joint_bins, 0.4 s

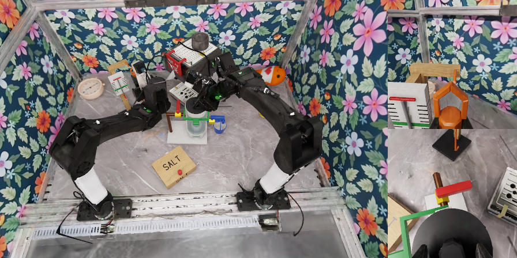R joints 24 90 84 -51 -29 -36, 327 -71 236, 23 63 -74, 94 -35 -1, 43. L joints -41 98 64 33 -76 -2, 422 160 289, 81 58 0, 58 -81 -1, 17. Camera -188 -35 875, 53 -2 -85, -5 -100 -1

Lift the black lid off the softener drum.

128 128 128 128 129 128 14 128 128 128 128 128 128 0
